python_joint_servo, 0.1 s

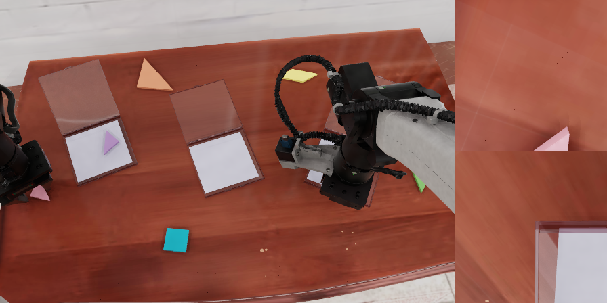R joints 10 93 60 -57 0 -57, 267 -185 63, 0 0 -100, 92 -39 0, 2. L joints 20 105 62 -48 0 -13, 288 336 16, -1 -1 -100, 55 -84 0, 38. Camera 4 -2 705, 46 0 -89, 0 -100 0
right.servo_j([0.169, 1.622, 1.044, -0.994, -0.002, -0.999])
right.gripper.move(0.002)
left.servo_j([0.354, 1.827, 1.084, -0.835, -0.001, -0.229])
left.gripper.move(0.038)

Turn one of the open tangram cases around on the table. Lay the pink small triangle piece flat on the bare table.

right.servo_j([0.211, 1.665, 1.079, -0.986, -0.003, -0.714])
right.gripper.move(0.000)
left.servo_j([0.345, 1.793, 1.134, -0.920, 0.001, -0.229])
left.gripper.move(0.039)
